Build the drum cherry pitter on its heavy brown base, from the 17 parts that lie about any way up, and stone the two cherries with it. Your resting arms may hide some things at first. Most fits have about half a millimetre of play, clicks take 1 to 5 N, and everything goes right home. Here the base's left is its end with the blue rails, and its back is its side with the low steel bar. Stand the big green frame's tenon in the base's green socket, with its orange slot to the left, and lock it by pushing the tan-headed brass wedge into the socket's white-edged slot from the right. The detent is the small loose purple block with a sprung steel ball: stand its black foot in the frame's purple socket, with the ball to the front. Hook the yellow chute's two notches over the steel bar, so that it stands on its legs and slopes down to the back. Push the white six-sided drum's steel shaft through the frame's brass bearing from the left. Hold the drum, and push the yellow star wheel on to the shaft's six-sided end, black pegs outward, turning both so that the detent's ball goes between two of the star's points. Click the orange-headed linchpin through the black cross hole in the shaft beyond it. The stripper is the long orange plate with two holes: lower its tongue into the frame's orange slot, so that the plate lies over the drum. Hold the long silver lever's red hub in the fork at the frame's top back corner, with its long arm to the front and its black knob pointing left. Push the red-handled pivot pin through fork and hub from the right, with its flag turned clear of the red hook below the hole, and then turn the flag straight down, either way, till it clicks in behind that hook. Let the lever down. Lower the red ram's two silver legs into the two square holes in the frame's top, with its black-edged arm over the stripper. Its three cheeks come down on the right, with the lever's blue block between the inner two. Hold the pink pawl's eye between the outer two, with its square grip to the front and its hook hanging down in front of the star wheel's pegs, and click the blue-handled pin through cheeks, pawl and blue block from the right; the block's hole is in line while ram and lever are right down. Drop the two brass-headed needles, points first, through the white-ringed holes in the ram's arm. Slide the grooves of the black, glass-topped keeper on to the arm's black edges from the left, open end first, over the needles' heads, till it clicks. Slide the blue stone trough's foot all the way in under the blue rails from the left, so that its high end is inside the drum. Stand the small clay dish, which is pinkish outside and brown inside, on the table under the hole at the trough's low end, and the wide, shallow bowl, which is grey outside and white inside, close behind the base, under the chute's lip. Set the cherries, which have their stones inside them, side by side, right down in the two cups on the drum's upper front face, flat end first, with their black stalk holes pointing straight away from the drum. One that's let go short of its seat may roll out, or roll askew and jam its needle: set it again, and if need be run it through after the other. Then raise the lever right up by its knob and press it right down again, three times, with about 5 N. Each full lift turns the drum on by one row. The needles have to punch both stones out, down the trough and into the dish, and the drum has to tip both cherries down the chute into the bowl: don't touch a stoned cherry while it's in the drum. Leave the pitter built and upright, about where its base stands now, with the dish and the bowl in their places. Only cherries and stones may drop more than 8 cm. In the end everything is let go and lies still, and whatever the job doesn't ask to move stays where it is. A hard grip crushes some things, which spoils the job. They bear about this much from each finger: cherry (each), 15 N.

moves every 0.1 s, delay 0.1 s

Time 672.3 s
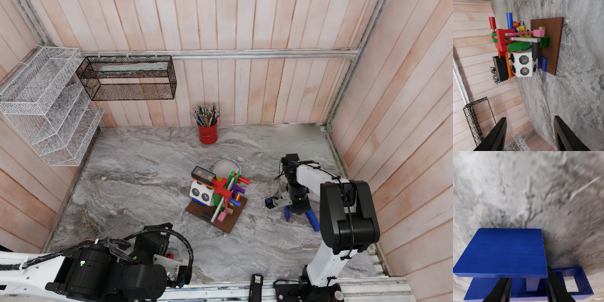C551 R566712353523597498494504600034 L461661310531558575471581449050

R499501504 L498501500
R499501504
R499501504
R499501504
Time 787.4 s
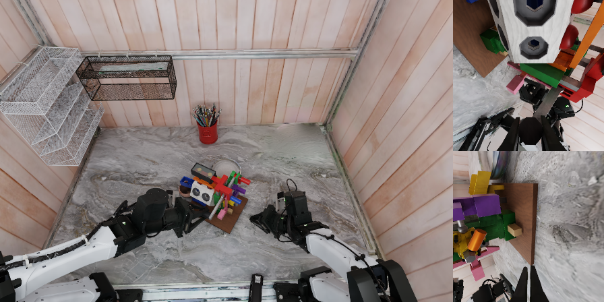C551 R525705337429559538553581475001 L484683332581545538525415547020

L496539504499497501490
L496532502499498501490
L493527498497498503490
L490525496496498505490
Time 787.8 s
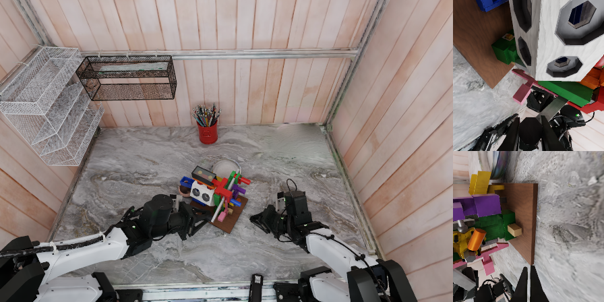C551 R525705337429559538553581475001 L485690333581543539523414546020

L487528495494498507490
L486531494493497508490
L485533493493497509490
L484536493492497510490
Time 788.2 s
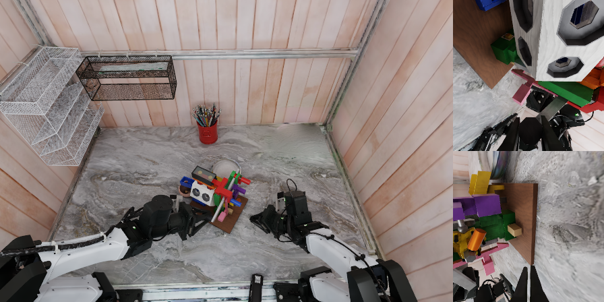C551 R525705337429559538553581475001 L485690333581543539523414546020

L483538492491497511490
L482541491491497512490
L481541491491497512490
L481540491491497512490
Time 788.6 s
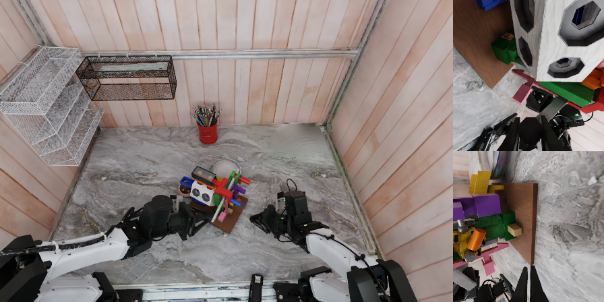C551 R525705337429559538553581475001 L485690333581543539522414547020

L481540491491497512490
L481540491491497512490
L481540491491497512490
L481540491491497513490
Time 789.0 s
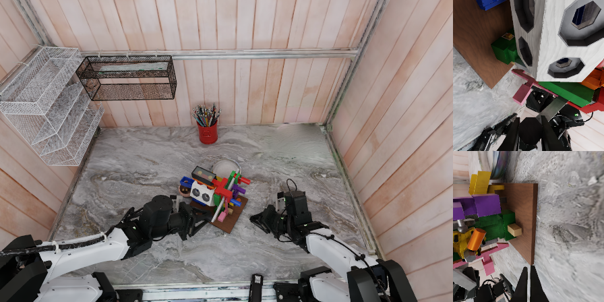C551 R525705337429559538553581475001 L485690333581543539522414547020

L482540491491497513490
L482538492492497512490
L482538492492497512490
L482538492492497512490
